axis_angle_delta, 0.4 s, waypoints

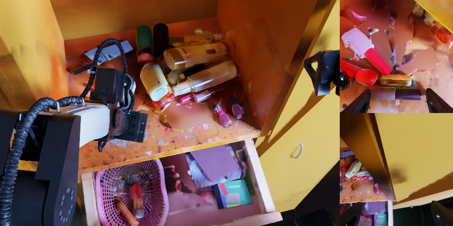R 273 -271 302, 83 2 -56, 1 -100 -3, 94. L 400 103 14, 46 -18 -87, -37 -93 0, 78. Camera -59 75 705, 56 -10 -82, -18 -98 0

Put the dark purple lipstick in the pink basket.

right position: 0.0 0.0 0.0; rotation: -0.40 -0.91 0.08 0.1
left gripper: 6.8
